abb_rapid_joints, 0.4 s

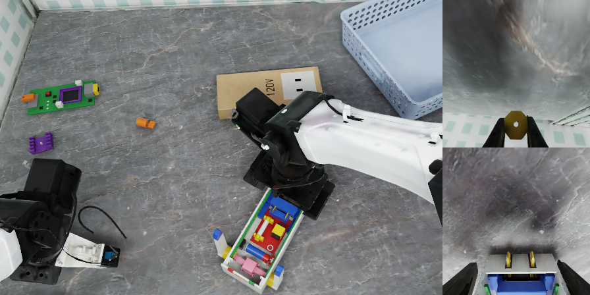R joints 46 118 82 -53 -1 75, 270 -31 24, 0 2 -100, -50 -86 -2, 87. L joints -4 63 26 -50 -29 89, 149 373 48, 8 47 -88, -100 3 -7, 23. Camera -1 5 713, 47 11 -88, 6 -99 -9
T_ROB_R: MoveAbsJ [45.6,118.5,82.4,-52.8,-0.6,75.4], vmax, fine, tool0;
T_ROB_R: g_MoveTo 86.8;
T_ROB_L: MoveAbsJ [-4.2,62.8,26.3,-49.8,-28.6,89.1], vmax, fine, tool0;
T_ROB_L: g_MoveTo 23.1;

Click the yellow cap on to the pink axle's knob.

T_ROB_R: MoveAbsJ [45.9,114.8,87.3,-62.0,-0.3,74.6], vmax, fine, tool0;
T_ROB_R: g_MoveTo 88.0;
T_ROB_L: MoveAbsJ [-7.5,66.9,29.9,-49.7,-20.2,65.0], vmax, fine, tool0;
T_ROB_L: g_MoveTo 12.9;
